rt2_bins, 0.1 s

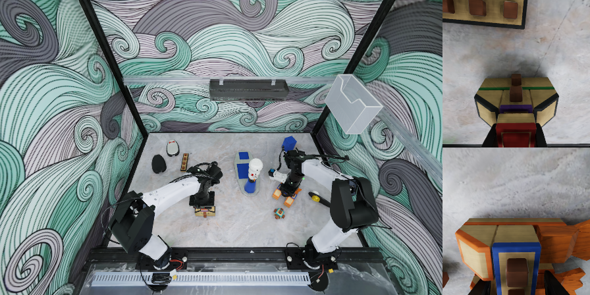R 288 -264 46, 2 0 -100, 77 -64 1, 48. L 192 139 84, -1 2 -100, -1 -100 -2, 31. Camera -138 68 869, 66 -1 -75, 0 -100 0

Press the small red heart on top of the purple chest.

0 128 128 128 128 128 128 132 127 129 125 130 130 128 255
